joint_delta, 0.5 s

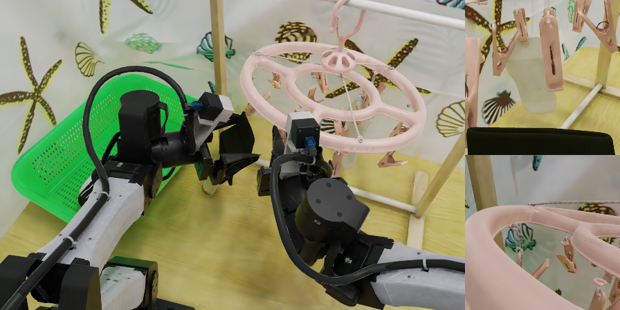R joints 70 66 31 43 49 -5, 230 41 290, 93 37 9, 37 -93 -1, 13. L joints 6 50 25 10 63 21, 260 106 226, 53 -84 -13, -84 -52 -11, 79. Camera -222 12 780, 62 14 -77, 24 -97 1

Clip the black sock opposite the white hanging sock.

R493505503507488499496 L432574449648546478494
